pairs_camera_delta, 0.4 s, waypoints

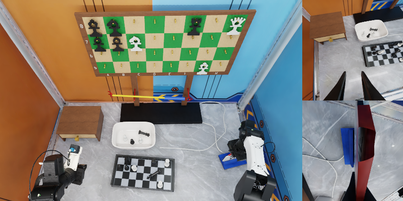R 422 282 1061, 0 57 82, 24 80 -55, 6. L -300 280 882, 15 -7 99, 98 17 -14, 35. Camera 1129, -1 -57 -82

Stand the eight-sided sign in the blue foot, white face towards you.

R: position x=+0 y=+7 z=+4 rotation rx=-1.3 ry=-0.1 rz=+0.1 grip=+34 | L: position x=+0 y=+0 z=+0 rotation rx=-0.1 ry=+0.0 rz=+0.0 grip=+1
